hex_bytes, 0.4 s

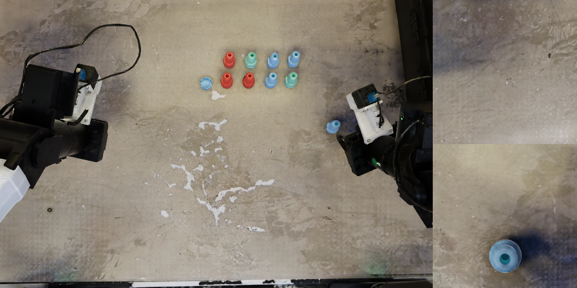R 265 686 165, -21 84 50, 92 0 38, 38. L -222 653 159, 6 95 29, 98 0 -21, 37. Camera 752, 1 98 21, 100 -1 0

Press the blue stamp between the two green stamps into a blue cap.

8107D19208007F77FC98080080080080080080099F
